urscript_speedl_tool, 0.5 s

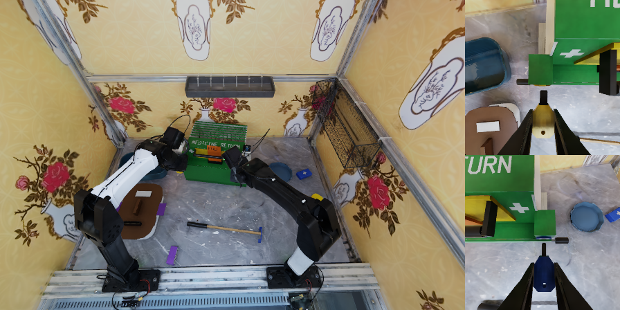R 54 708 487, 8 81 58, 99 0 -13, 29. L -223 706 528, 5 91 42, 99 0 -13, 29. Camera 895, 1 77 64, 100 -1 0

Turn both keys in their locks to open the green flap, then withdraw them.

speedl(in_tool([0.008, 0.001, 0.006, 0.00, -0.01, -0.01]), a=5) # right
rq_move(255) # right
speedl(in_tool([0.008, -0.001, 0.003, 0.00, 0.00, 0.00]), a=5) # left
rq_move(255) # left
